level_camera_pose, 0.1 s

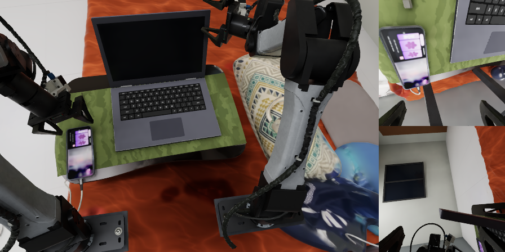R 82 461 593, -87 11 48, 7 99 -11, 93. L -268 563 262, 36 93 -9, 91 -33 24, 93. Camera 706, 6 90 43, 100 -7 0
R521615398413511548507599489093 L433641316536593491591467524093

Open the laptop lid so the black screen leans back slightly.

R522613400415510551508600495093
